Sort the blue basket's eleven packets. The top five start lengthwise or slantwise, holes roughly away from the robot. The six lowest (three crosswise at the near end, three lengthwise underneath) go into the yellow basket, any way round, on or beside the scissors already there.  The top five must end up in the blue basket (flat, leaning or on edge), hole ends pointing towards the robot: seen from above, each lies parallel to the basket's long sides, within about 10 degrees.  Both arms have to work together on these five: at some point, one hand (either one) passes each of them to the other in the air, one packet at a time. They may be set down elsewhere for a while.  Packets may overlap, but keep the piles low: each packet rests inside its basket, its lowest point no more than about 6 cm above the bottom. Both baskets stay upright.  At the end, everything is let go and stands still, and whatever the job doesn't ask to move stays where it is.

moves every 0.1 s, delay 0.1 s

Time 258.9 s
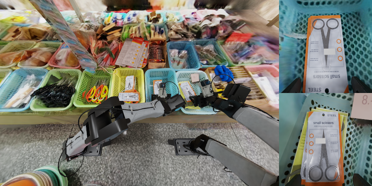C562 R592626308489576564596491527075 L535634316503563577600494501076

R498516498497500502500 L501487500501500498500
R499511499497500502500 L501487500
R500508498 L502483500501500497500
R500506499 L502479500502500496500
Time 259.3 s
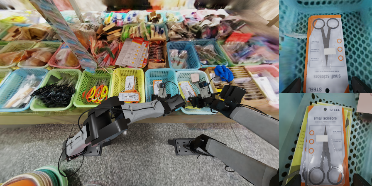C562 R591628308488577563596492528075 L535635316503563577600494501076

R499504499 L502476501502500496500
R499504499 L502474500502500496500
R500504499 L502471500502500495500
R500504499 L502469501503500495500
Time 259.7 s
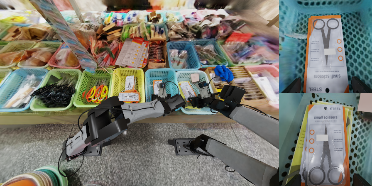C562 R591629308488577562596493528075 L535634316503563577600494501076

L502469501503500495500
L501474500502500496500
L501477500502500496500
L500480500502500497500
